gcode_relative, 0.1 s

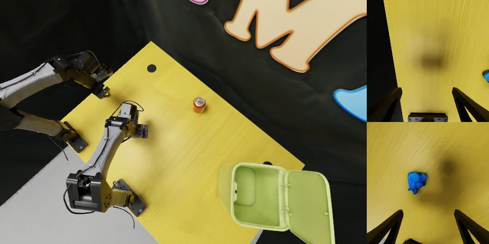R 259 -40 71, 3 4 -100, 68 -73 -1, 91. L 300 242 127, 12 0 -99, 4 -100 0, 91. Camera 313 -319 898, 18 17 -97, 67 -74 0

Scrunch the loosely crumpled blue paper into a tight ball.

T1 G91 G1 X0.0 Y0.0 Z0.0 A0.2 B0.0 C0.1 S92.0
T2 G91 G1 X0.0 Y0.0 Z0.0 A0.0 B0.0 C0.0 S92.0
